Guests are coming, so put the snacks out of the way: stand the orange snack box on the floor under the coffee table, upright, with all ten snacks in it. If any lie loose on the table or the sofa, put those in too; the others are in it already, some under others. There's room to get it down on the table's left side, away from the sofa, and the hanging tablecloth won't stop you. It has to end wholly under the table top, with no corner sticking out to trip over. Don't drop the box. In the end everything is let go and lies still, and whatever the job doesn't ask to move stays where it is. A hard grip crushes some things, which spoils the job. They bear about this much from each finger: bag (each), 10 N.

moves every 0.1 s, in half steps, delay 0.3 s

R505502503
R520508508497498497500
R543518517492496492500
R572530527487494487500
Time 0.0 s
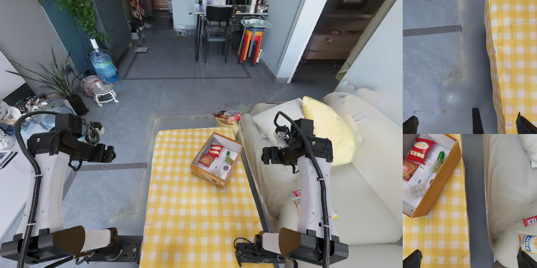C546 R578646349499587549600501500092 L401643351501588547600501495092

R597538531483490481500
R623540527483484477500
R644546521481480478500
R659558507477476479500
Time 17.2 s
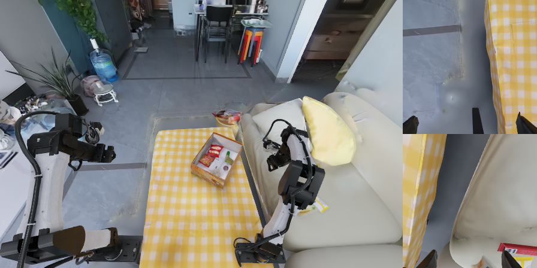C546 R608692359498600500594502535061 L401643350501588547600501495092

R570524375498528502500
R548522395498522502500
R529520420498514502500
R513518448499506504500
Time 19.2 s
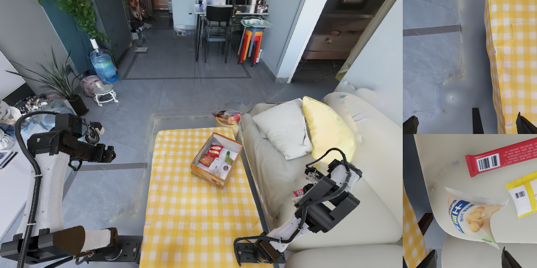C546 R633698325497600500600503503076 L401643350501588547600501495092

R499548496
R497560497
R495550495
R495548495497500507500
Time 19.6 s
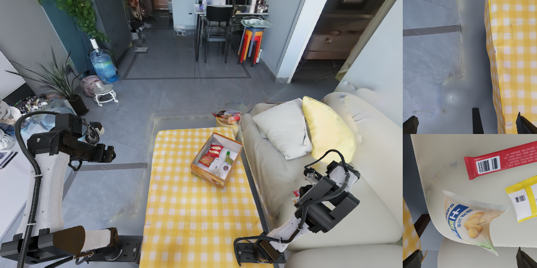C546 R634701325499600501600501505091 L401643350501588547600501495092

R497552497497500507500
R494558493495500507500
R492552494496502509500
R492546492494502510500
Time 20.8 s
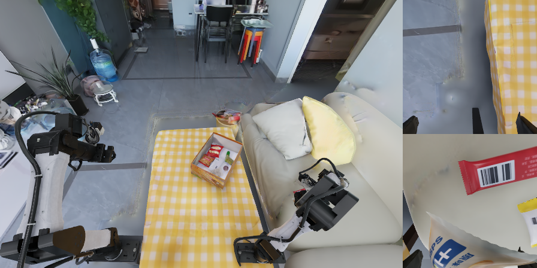C546 R634714325501600503600499506091 L401643350501588547600501495092

R495524495495502507500
R494524493496502509500
R494524493496502509500
R495518495497502507500
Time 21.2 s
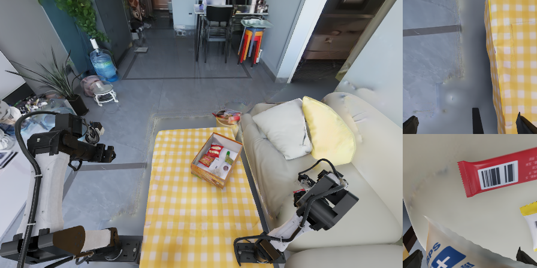C546 R634715325500600502600499506091 L401643350501588547600501495092

R496508499
hold
hold
R498502500500500502495
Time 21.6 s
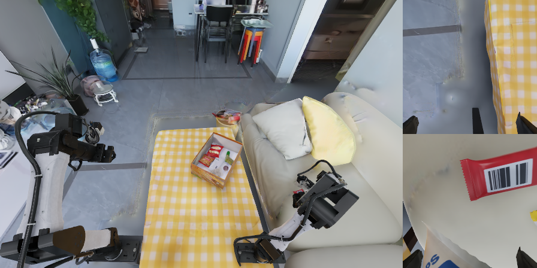C546 R633718325498600500600502506091 L401643350501588547600501495092

R498502500500500502495
R500500500500500500495
R500500500500500500495
R500500500500500500495
R500500500500500500495
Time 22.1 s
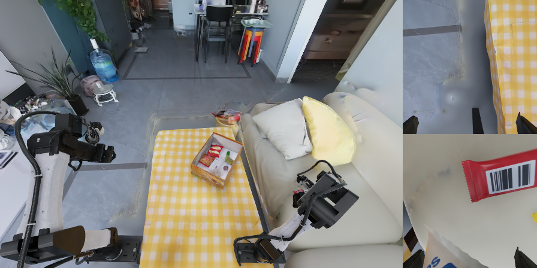C546 R633718325497600501600503506086 L401643350501588547600501495092

R500500498500500500495
R500498500500500500495
R500500500500500500495
R500500500500500500495
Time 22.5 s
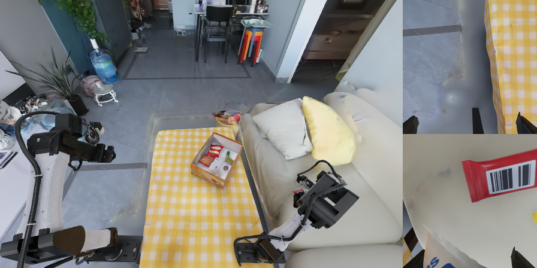C546 R633718325497600501600503506078 L401643350501588547600501495092

R500500500500500500495
hold
hold
hold
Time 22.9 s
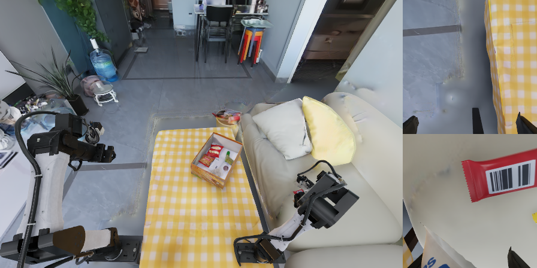C546 R633718325497600501600503506071 L401643350501588547600501495092

hold
hold
R500498500500500500495
R500496500500500500495
R502494500500500500495
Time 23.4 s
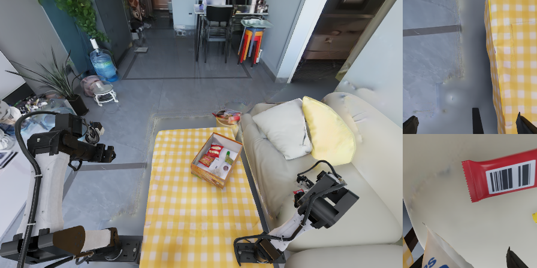C546 R633718325497600501600503506071 L401643350501588547600501495092

R502492500500500498495
R504490501500500498495
R504488501500500498495
R505488503502500498495
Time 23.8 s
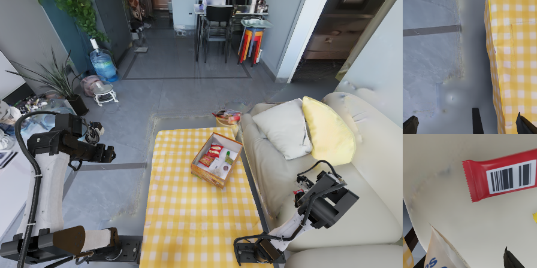C546 R633718325496600501600504506063 L401643350501588547600501495092

R509486504501500496495
R509486504501500496495
R510486506501500496495
R510462506
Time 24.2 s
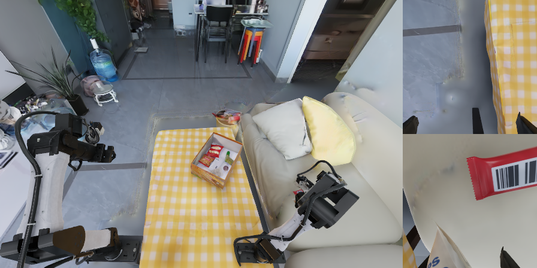C546 R632718324495600500600505506057 L401643350501588547600501495092

R512440506
R517410511504500491500
R522386514508500488500
R524370515509500486500
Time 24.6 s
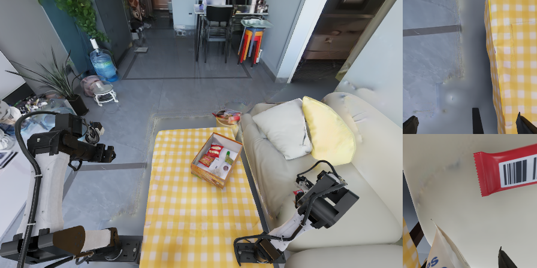C546 R630716323492600497599508506054 L401643350501588547600501495092

R524368517511500483500
R522386514509500486500
R517402513508500488500
R514432509508500488500
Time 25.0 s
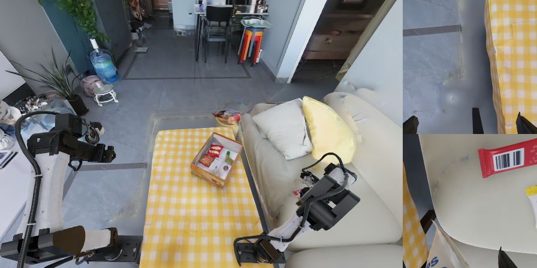C546 R631700324492600497599509506054 L401643350501588547600501495092

R514456509508500488500
R510472506506500490500
R510472506506500490500
R507472505506500490500
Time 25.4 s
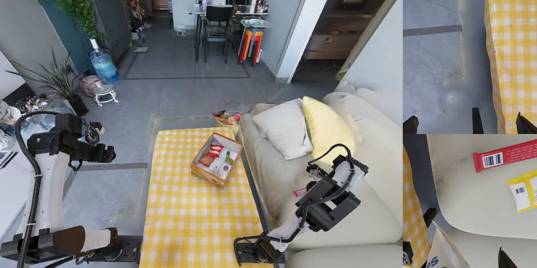C546 R632691324493600498600507506054 L401643350501588547600501495092

R509472504506500490500
R507474505505500493500
R505482503503500495500
R502494500
hold
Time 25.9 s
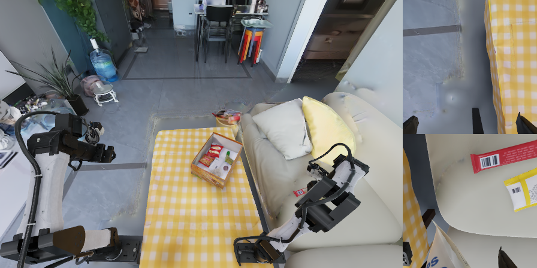C546 R633689325496600500600504506054 L401643350501588547600501495092

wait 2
R498500502
R496500511500502500500
R491498525500504498500
R486496540500508498500
R477496561500508498500
R469498573500512500500
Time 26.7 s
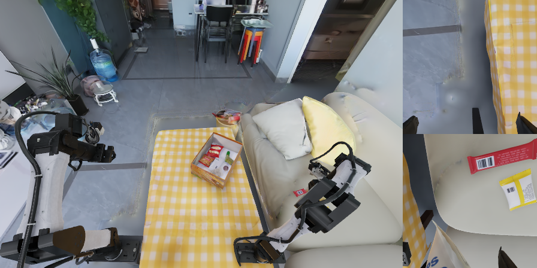C546 R633687326497600501600503505054 L401643350501588547600501495092

R463504582498516502500
R453512591497520503500
R442516599497522505500
R429516604497524505500
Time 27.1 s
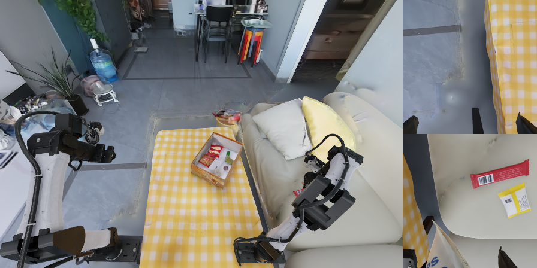C546 R629683336500600504600499503054 L401643350501588547600501495092

R420514606499528504500
R405514608499530504500
R392514604499532504500
R379516601499534504500
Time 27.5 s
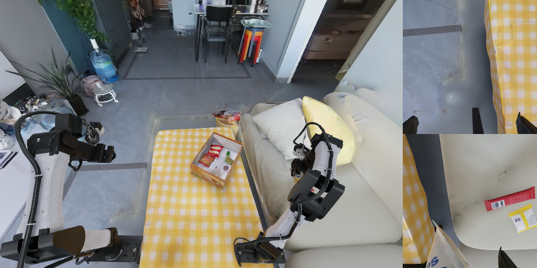C546 R618682353501600506600500497054 L401643350501588547600501495092

R370518595499534504500
R360520587497534507500
R352520579497536507500
R345522568497536507500
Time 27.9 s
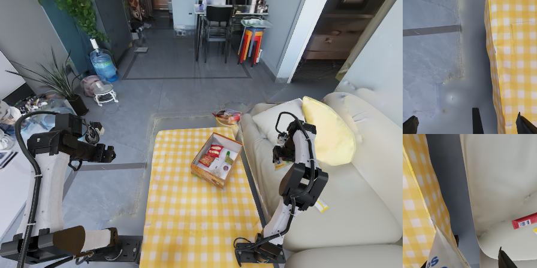C546 R597680370500600509599501487054 L401643350501588547600501495092

R340522555497536507500
R337524543497536507500
R339526530495536507500
R340526520495534507500
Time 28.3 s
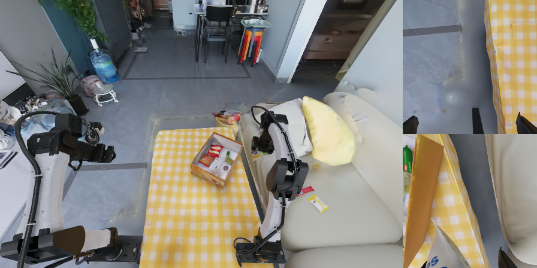C546 R571679381498599511597504477054 L401643350501588547600501495092

R346528508495532505500
R354530500493530506500
R365530492493530506500
R378532487493528506500
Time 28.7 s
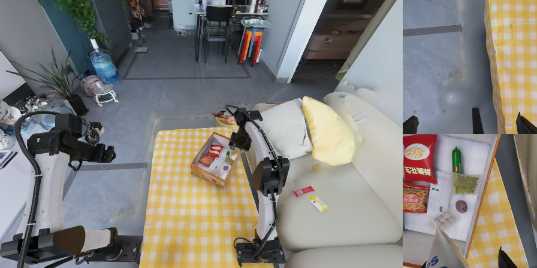C546 R544678384496599513594508466054 L401643350501588547600501495092

R392532484493524504500
R404532483493522504500
R420532483492518502500
R439534485492516500500
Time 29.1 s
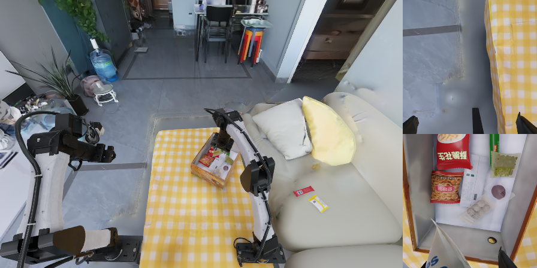C546 R523678382493599514590512458054 L401643350501588547600501495092

R459534493494512499500
R475534498493508497500
R486534501493506497500
R488534503493502497500
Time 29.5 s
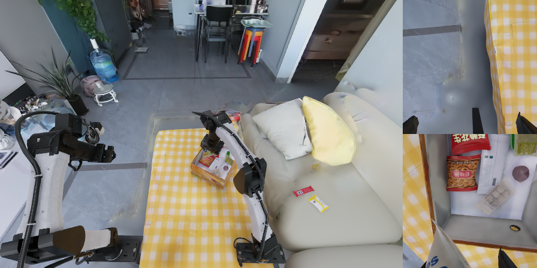C546 R513678379492599514587514452054 L401643350501588547600501495092

R488534503493502497500
R488534503493500497500
R488534503493500497500
R488528501495500497500
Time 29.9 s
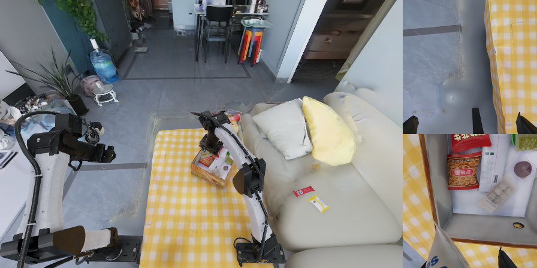C546 R513678379492599514585514450054 L401643350501588547600501495092

R490516500
R494504501
hold
hold
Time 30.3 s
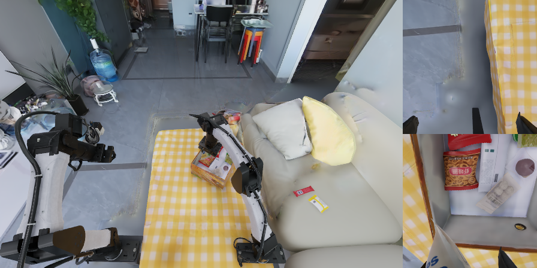C546 R512682379493599511586512449054 L401643350501588547600501495092

hold
R502522502498500498500
R502544502495500497500
R506564492488500494500
R509568488486500493500
R509568488488500492500
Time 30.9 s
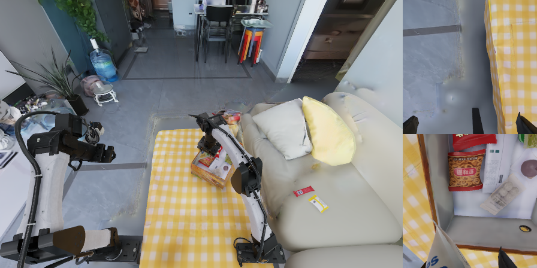C546 R510684381493599512585513450054 L401643350501588547600501495092

R509572488488500492500
R509576488486500493500
R509576488486500491500
R509572488486500493500
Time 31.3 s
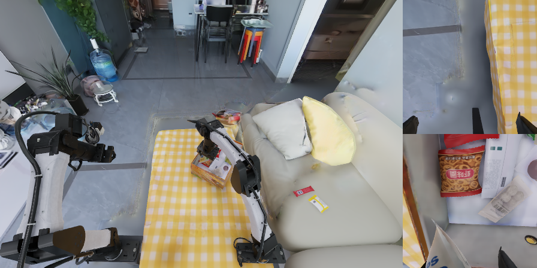C546 R511694380495600508586509449054 L401643350501588547600501495092

R511566487488500492500
R509552488490500494500
R509542488493500495500
R509528488495500497518
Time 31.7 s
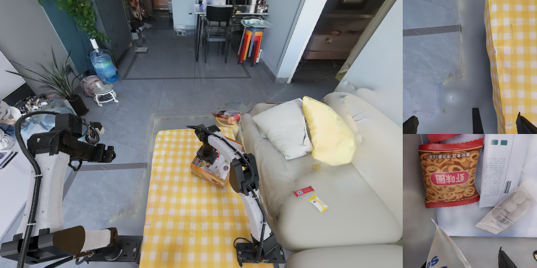C546 R511705380497600504586504449054 L401643350501588547600501495092

R509520488495500497518
R509510488495500497509
R508506490
R508506490
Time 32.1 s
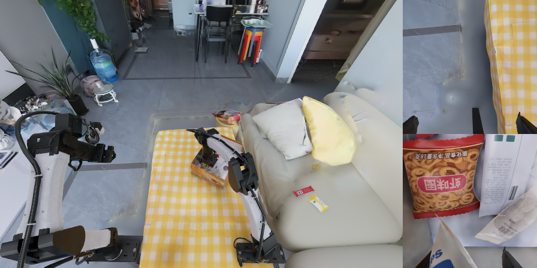C546 R511709380498600502586503449071 L401643350501588547600501495092

R508506490
R508480492500500500500
R507452494507500503500
R504412499513500505500
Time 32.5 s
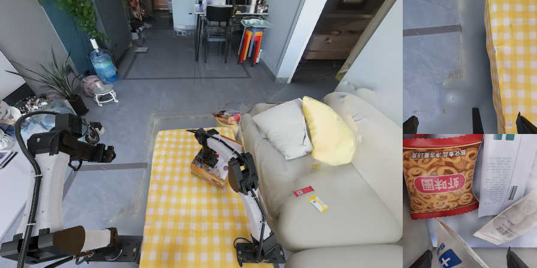C546 R511710379498600502586502449071 L401643350501588547600501495092

R502376502519500510500
R500348508525500513500
R494334518532500515500
R495336515532500515500
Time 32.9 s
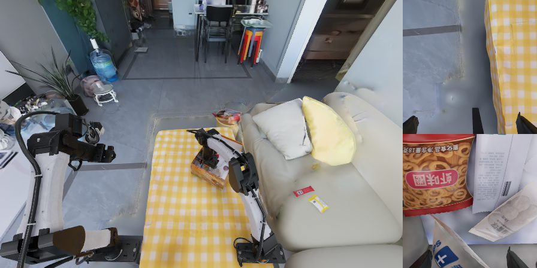C546 R512706377499600500586501449071 L401643350501588547600501495092

R497342513530502516500
R498360511528500514506
R498374509525500513506
R499408504521500510500
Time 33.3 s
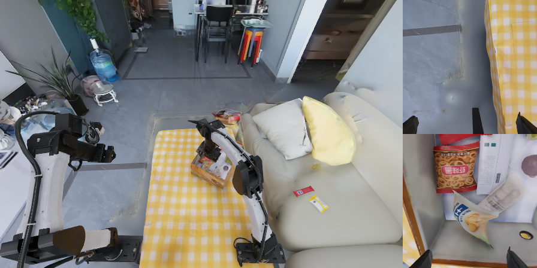C546 R512686378493599511586511449071 L401643350501588547600501495092

R499440506516502507500
R502468502509500504500
R502468502509500504500
R502468500507500503500
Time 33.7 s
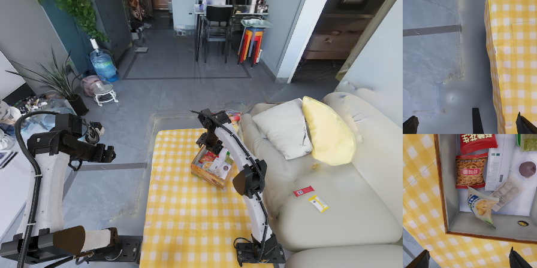C546 R511674379490598518585518450076 L401643350501588547600501495092

R502468502507502503500
R500472502507502505500
R500488502
R502494500
R503494497
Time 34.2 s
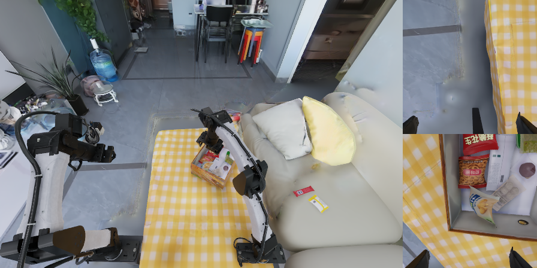C546 R511671379488597521585521451076 L401643350501588547600501495092

R503494497
R503494497
R503498497
hold
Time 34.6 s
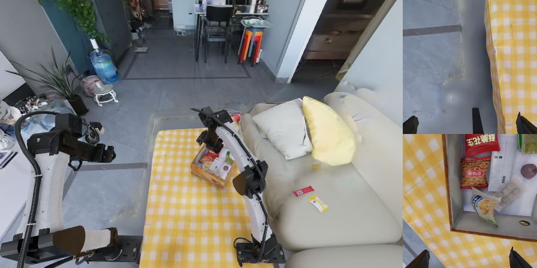C546 R511670380488597521584521451076 L401643350501588547600501495092

hold
hold
hold
hold
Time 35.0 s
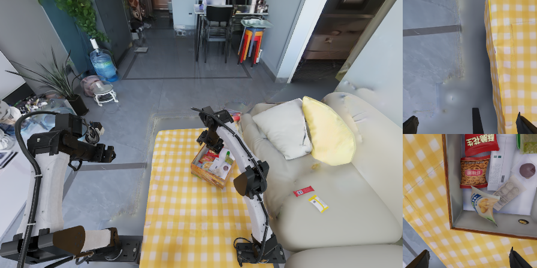C546 R511670379488597522584521451076 L401643350501588547600501495092

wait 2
R500502502500498498500
R509502504
R521504512502496498500
R533508517501492496500
R550512523500488492500
R563510527500484492500
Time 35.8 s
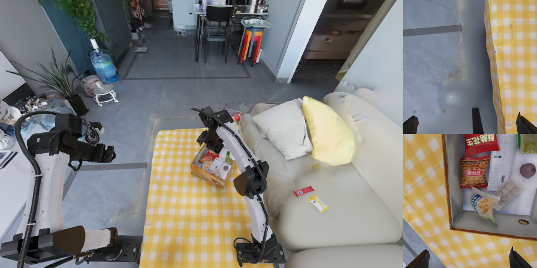C546 R512670380488597522584521451076 L401643350501588547600501495092

R574514528500480490500
R585522530499478488500
R593524530499474488500
R603524528499470486500
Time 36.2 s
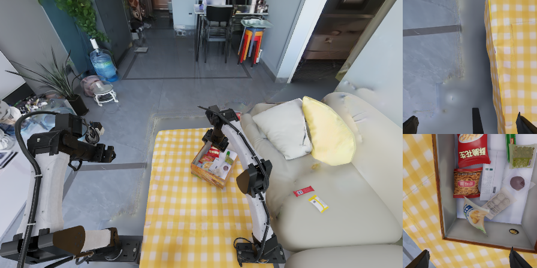C546 R522671384490597522586519453076 L401643350501588547600501495092

R612520526499468486500
R620522522497466486500
R629524516497464486500
R636530510495462485500
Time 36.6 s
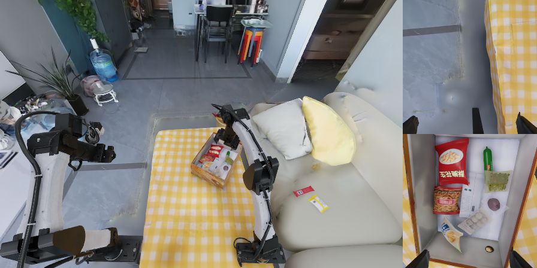C546 R539676389494598520591514460076 L401643350501588547600501495092

R640532501493460485500
R642530494493458487500
R646534485493456487500
R649536477491454488500
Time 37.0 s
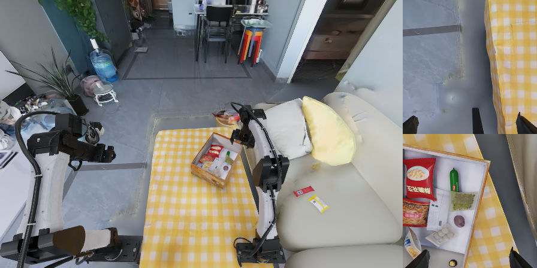C546 R562679392497598518595508470076 L401643350501588547600501495092

R648534464490454490500
R646530457491452490500
R642534447490452492500
R637532436488452492500
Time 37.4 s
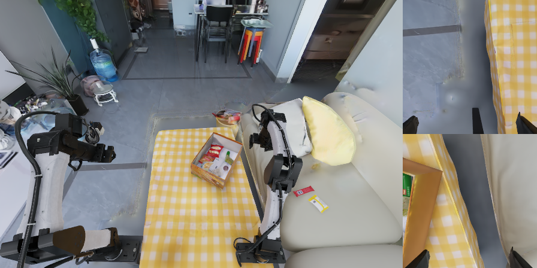C546 R589684389500599514599502484076 L401643350501588547600501495092

R632528431490452494500
R626530424491452496500
R619530418491454498500
R610528414491454498500
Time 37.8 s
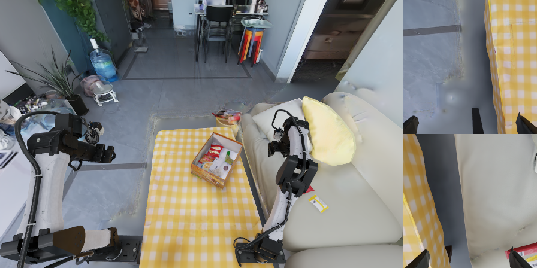C546 R614690379501600509600499500076 L401643350501588547600501495092

R601528412492454500500
R590526410492456500500
R582524410494458501500
R572524410494460501500
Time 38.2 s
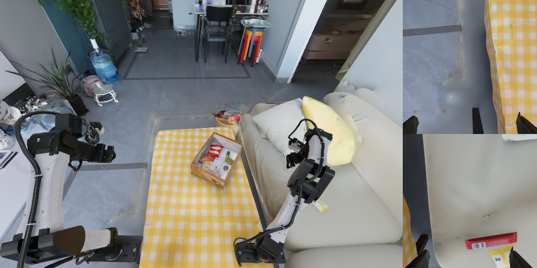C546 R635695364501600505599499516076 L401643350501588547600501495092

R563522414495462503500
R553518418497462503500
R546516424497466503500
R537516430497468503500
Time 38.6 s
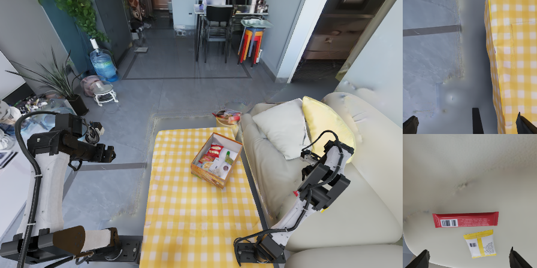C546 R649700348499600502596501529076 L401643350501588547600501495092

R531512438498472502500
R525512447498474502500
R517508457498478502500
R511504469500480502500
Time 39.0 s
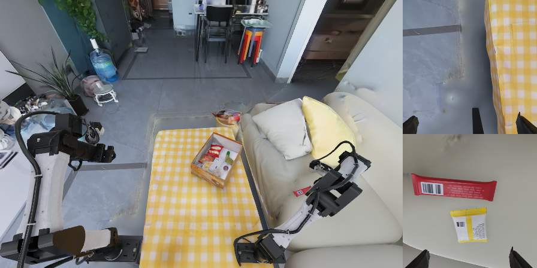C546 R656703336497600500592502539076 L401643350501588547600501495092

R506502480500484502500
R502500491500488502500
R500498498500492500500
R498498500500494500500
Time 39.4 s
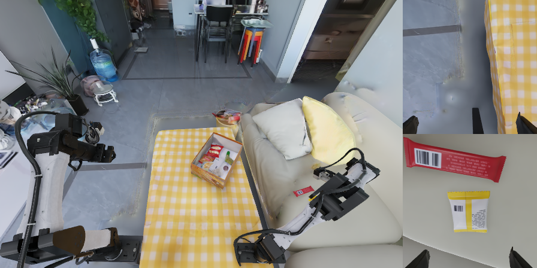C546 R659704330496600499589504546076 L401643350501588547600501495092

hold
hold
R497516497
R497534497
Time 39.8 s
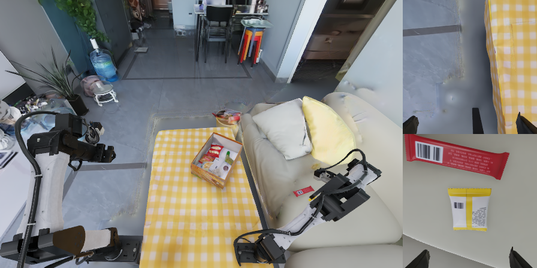C546 R659704330496600499588504547076 L401643350501588547600501495092

R493550495500498502500
R492556494
R493538495
R495534497
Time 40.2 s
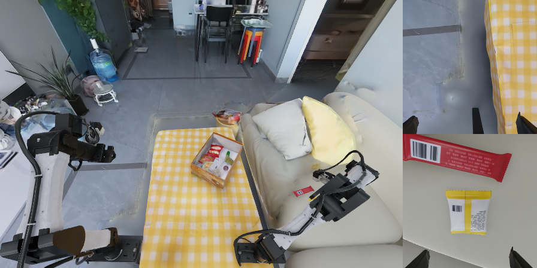C546 R660709330498600500587502549076 L401643350501588547600501495092

R498536498
R495540497
R493534497
R495532497
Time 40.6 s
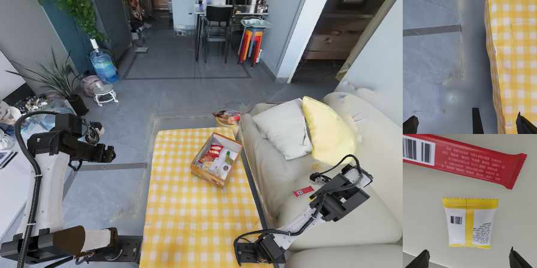C546 R659714330498600500587501549076 L401643350501588547600501495092

R495534497
R495538497499500506500
R493536495497500507500
R493538495498500509500
